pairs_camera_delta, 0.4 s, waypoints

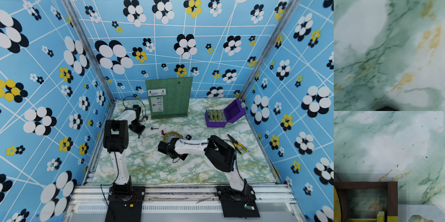R 113 262 909, 40 16 90, 76 50 -42, 15. L -206 164 1005, 1 64 77, 86 38 -33, 20. Camera 893, -2 -64 -77

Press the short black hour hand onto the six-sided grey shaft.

R: position x=+0 y=+2 z=-1 rotation rx=-0.7 ry=+0.1 rz=+0.8 grip=-15 | L: position x=+48 y=-29 z=-53 rotation rx=+0.3 ry=-5.7 rz=-7.5 grip=-20
